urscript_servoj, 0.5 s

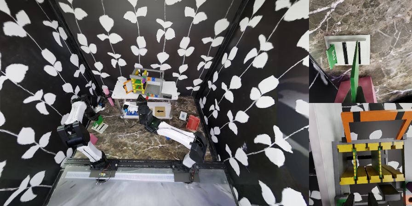R joints 60 92 79 16 46 -90, 347 38 396, 97 22 3, -2 -6 100, 19. L joints 20 100 90 -78 0 46, 304 421 154, 4 0 -100, -42 -91 -2, 3. Camera -125 -57 908, 64 0 -77, 2 -100 2
servoj([1.0401, 1.6029, 1.3809, 0.2868, 0.8034, -1.5675]) # right
rq_move(203) # right
servoj([0.3482, 1.7460, 1.5763, -1.3618, -0.0077, 0.8016]) # left
rq_move(248) # left

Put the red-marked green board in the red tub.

servoj([1.0225, 1.7249, 1.5153, 0.2203, 0.8585, -1.5890]) # right
rq_move(202) # right
servoj([0.3557, 1.7647, 1.5708, -1.3759, -0.0131, 0.7995]) # left
rq_move(255) # left
